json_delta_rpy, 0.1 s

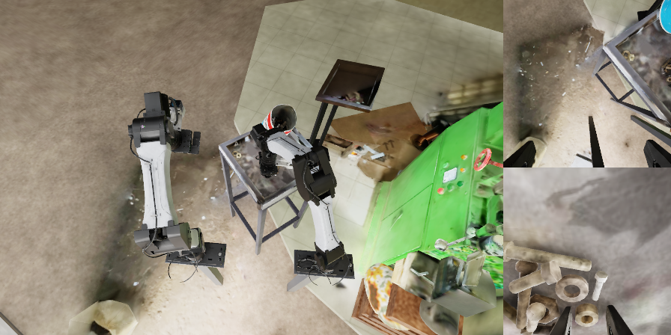R 345 -8 13, -1 -1 -100, -98 -18 1, 30. L 268 271 302, 47 -1 -88, -1 -100 1, 95. Camera -191 20 988, 50 3 -87, 8 -100 1

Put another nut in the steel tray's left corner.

{"right": {"position": {"x": 0.0, "y": -0.5, "z": -0.1}, "rotation": {"roll": 0.1, "pitch": -0.1, "yaw": 0.2}, "grip": 0.26}}
